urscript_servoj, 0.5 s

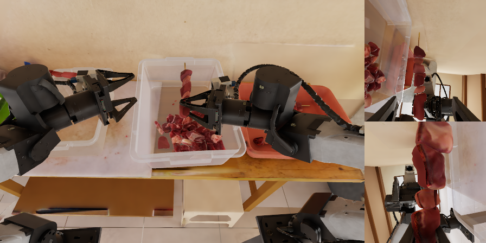R joints 36 67 33 23 -33 87, 242 -23 234, 35 92 -16, -10 -13 -99, 22. L joints -19 61 31 21 36 -87, 290 106 250, 56 -82 -12, 10 -8 99, 68. Camera -59 11 570, 61 -5 -79, -7 -100 2
servoj([0.6305, 1.1760, 0.5730, 0.4096, -0.5710, 1.5159]) # right
rq_move(194) # right
servoj([-0.3301, 1.0646, 0.5411, 0.3681, 0.6356, -1.5170]) # left
rq_move(69) # left

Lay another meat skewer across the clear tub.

servoj([0.6935, 1.2128, 0.5756, 0.6117, -0.5311, 1.5626]) # right
rq_move(255) # right
servoj([-0.3872, 1.1003, 0.5022, 0.5762, 0.6842, -1.5670]) # left
rq_move(68) # left
